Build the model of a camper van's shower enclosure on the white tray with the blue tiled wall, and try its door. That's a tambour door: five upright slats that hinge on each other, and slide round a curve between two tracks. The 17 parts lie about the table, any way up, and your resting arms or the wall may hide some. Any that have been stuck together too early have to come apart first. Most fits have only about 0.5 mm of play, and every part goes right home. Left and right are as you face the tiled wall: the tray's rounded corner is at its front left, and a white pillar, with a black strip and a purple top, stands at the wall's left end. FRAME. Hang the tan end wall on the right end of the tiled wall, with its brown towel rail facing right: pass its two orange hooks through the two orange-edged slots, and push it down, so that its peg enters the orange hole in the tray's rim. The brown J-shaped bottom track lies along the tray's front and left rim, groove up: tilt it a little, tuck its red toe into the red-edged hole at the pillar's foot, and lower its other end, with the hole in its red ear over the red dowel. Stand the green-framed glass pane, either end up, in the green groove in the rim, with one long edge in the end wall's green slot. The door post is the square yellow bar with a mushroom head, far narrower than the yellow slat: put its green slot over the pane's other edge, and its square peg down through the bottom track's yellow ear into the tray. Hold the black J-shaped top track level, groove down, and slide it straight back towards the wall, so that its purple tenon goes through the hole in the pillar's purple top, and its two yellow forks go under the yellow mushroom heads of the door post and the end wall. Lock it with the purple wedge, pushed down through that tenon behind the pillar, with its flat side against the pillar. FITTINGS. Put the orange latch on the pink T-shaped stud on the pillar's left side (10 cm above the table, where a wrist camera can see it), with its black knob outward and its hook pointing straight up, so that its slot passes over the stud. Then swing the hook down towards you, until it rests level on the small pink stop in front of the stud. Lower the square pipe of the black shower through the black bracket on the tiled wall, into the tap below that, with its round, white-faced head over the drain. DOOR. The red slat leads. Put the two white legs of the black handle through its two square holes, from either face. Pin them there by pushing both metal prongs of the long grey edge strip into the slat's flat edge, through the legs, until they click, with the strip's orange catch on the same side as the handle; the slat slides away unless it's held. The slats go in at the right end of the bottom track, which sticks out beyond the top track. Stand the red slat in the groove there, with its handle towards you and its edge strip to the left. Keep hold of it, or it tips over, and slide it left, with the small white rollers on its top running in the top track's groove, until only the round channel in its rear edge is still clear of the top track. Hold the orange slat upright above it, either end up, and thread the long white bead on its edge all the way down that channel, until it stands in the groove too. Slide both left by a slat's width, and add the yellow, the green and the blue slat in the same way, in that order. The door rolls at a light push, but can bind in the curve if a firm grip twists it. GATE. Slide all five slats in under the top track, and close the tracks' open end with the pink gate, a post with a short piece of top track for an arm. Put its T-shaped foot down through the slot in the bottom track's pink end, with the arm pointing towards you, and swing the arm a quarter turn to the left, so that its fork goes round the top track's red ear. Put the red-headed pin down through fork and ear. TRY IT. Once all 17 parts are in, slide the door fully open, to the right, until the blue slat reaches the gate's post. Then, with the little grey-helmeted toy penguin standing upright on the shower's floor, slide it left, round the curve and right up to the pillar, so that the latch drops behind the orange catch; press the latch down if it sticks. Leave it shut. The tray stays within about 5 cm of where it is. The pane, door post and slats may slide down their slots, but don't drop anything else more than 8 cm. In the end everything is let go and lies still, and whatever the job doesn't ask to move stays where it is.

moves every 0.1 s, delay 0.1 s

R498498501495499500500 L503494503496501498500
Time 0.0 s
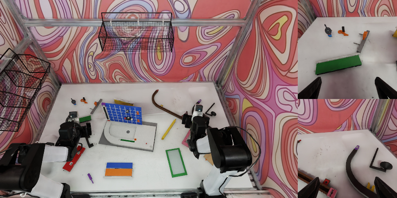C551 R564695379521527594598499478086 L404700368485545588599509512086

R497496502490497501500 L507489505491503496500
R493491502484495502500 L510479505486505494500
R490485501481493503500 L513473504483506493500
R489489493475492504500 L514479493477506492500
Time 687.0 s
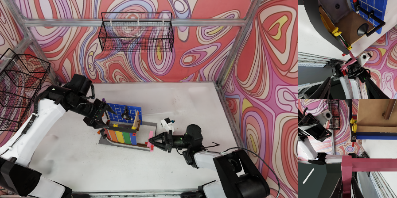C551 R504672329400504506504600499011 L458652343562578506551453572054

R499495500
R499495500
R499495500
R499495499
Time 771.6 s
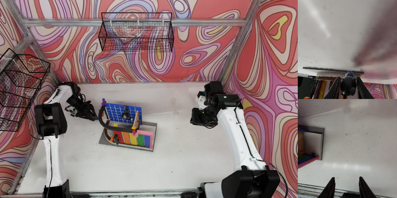C551 R553661348485594532599517496036 L418710382553582480523509597025

L527487517507503492500
L527487517507502492500
L529488517507502492500
L532488518507502492500
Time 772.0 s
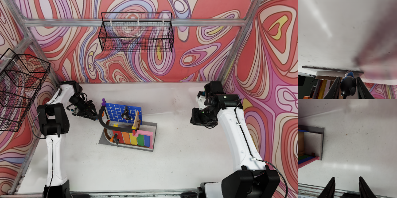C551 R553661348485594532599517496036 L419710383553582478525510596025

L531488518508502492500
L528488516507501492500
L525487515507500492500
L524487515507500492500
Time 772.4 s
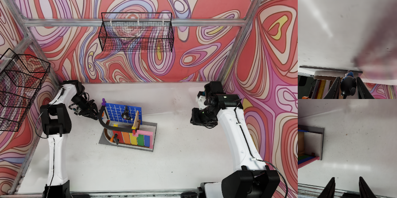C551 R553661348485594532599517496036 L421710384552582477527510596025

L524487515508500492500
L524488515508500492500
L522489514507500492500
L518489513506499493500
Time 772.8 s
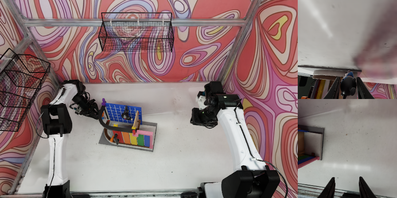C551 R553661348485594532599517496036 L424709385553582478528507596025

L511491510505498494500
L505497505502498496500
L502499501
hold
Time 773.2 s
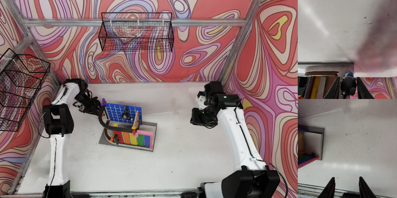C551 R553661348485594532599517496036 L427707388557580483528501596025

L499500497
L499500497
L499498498
L500497498
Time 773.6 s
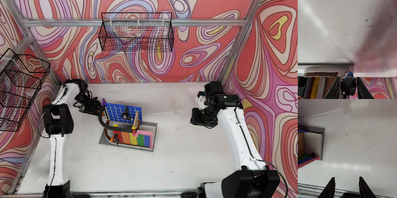C551 R553661348485594532599517496036 L427708388557580482527502596025

L500497499
L500497499
L500497499
L500497499
L493497499500499502500
L486497499500498505500
L481498499501497508500
L477498499501497510500
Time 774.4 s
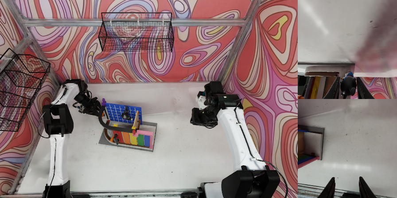C551 R553661348485594532599517496036 L426708387557580481526504597025

L474497495503497515500
L472495493505496519500
L471494489505496523500
L470494492507496525500
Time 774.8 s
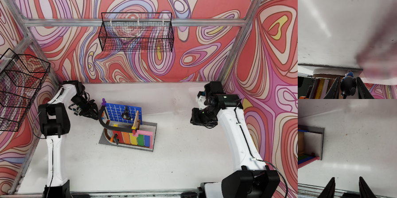C551 R553661348485594532599517496036 L421707381548585480522511597025

L472497494508495527500
L474500492507495528500
L476501493506494530500
L477500494507494530500
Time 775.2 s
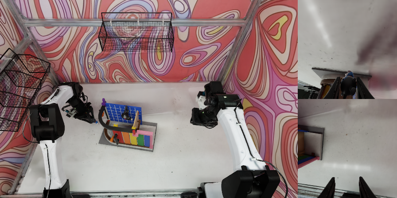C551 R553661348485594532599517496036 L415706373527595483513514598025

L479500493507494531500
L479499492507494531500
L480498493507493531500
L481498495508494529500
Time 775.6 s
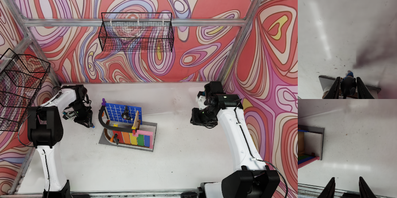C551 R553661348485594532599517496036 L413706367507598483507517598025

L483497499507495524500
L483497501507495522500
L485496503507496520500
L486496500507496519500
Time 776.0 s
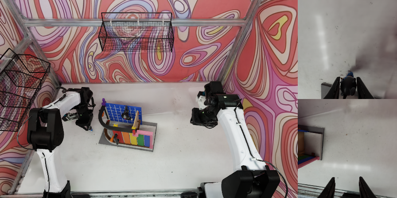C551 R553661348485594532599517496036 L412707364491598483499517599025

L488495503507498515500
L489494504507498514500
L489495504507498514500
L489495501506498516500
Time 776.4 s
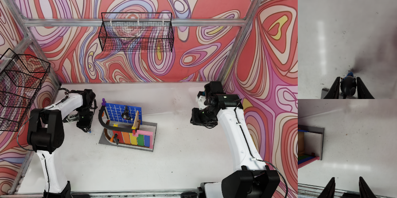C551 R553661348485594532599517496036 L411707362483597484495516599025

L491495502506499514500
L491494505506500511500
L490494507506500509500
L491494508506501507500
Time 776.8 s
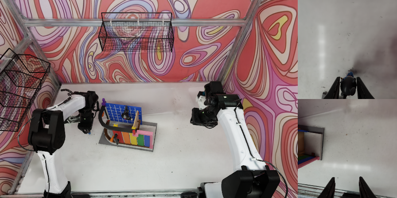C551 R553661348485594532599517496036 L412707360477596483493515599025

L492494508506501507500
L492494508505501507500
L493494507504501506500
L494496505503501504500
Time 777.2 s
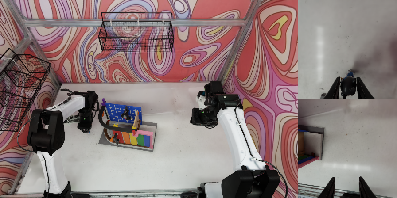C551 R553661348485594532599517496036 L410706361472595486492512599025

L496498504502501502500
L499498502
hold
hold
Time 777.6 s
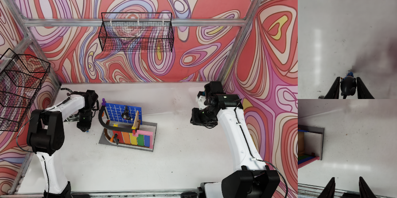C551 R553661348485594532599517496036 L409705362471595488493510599025

hold
L501503499
L501505499
L501507499
L500508499
L501508499
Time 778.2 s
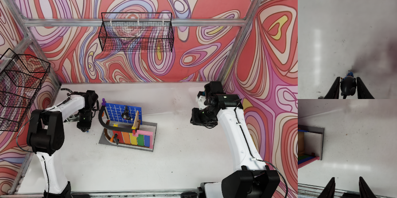C551 R553661348485594532599517496036 L409706362471595489493510599025

L501507500
L501506500
L501506499
L501506499
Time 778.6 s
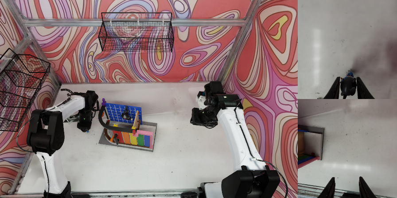C551 R553661348485594532599517496036 L409706362471595489493509599025

L500506498
L500505498
L501505498
L501504499
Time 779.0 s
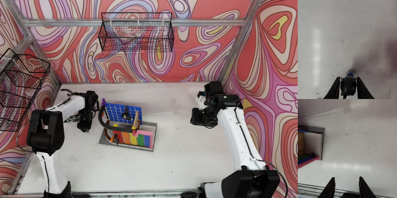C551 R553661348485594532599517496036 L409707362471595489493509599025

L501504499
L500504499
L501504499
L501502499
hold
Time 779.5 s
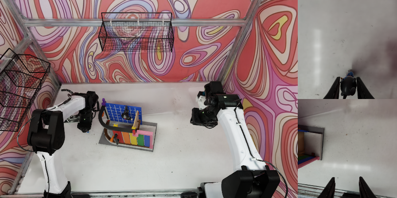C551 R553661348485594532599517496036 L409707362471595489493510599025

hold
hold
L501501500500500500514
L501502499
L501501500500500500496
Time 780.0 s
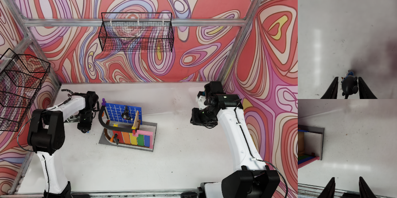C551 R553661348485594532599517496036 L409708362471595488493510599036

L501500500500500500495
hold
hold
hold
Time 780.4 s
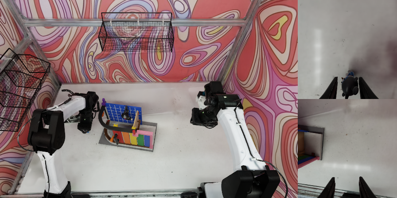C551 R553661348485594532599517496036 L409708362471595488493510599033

hold
hold
L499500500500500500516
L500500500501500500516
L500500500501500500508
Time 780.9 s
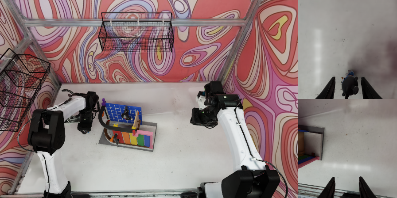C551 R553661348485594532599517496036 L409708362471595488493510599048

L499500500
L499499500
hold
hold
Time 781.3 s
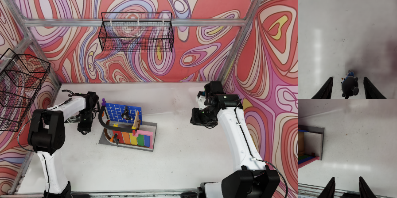C551 R553661348485594532599517496036 L409708362471595488493510599048

hold
L500498501
L500498501
L500498501
L500497501
L500498501
L500498501
L500498501
L500498501
L500498501
L500498501
L500498500
L499498501501499495500
L499498501501499491500
L501498501502500484500
L501500500502500479500
L502501500502500476500
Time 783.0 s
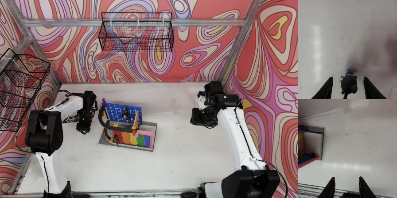C551 R553661348485594532599517496036 L408707362484598490493509599048

L505502501502501475500
L508502502503502474500
L509502501503502473500
L510501501504502473500
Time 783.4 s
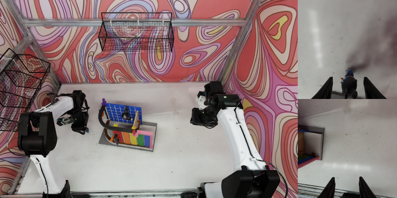C551 R553661348485594532599517496036 L408708362504600492495509599048

L510500502504502473500
L510499503504502473500
L510498503504502472500
L509500502504502472500
